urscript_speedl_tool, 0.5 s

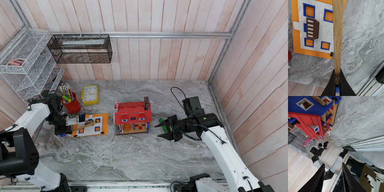R 67 640 329, -78 61 13, 27 52 -81, 38. L -399 779 395, 12 99 1, 34 -3 -94, 9. Camera 877, 0 77 64, 100 0 0

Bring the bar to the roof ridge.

speedl(in_tool([-0.022, 0.037, 0.011, 0.11, 0.29, -0.35]), a=5) # right
rq_move(153) # right
speedl(in_tool([0.114, 0.062, -0.048, 0.04, 0.15, 0.20]), a=5) # left
rq_move(255) # left
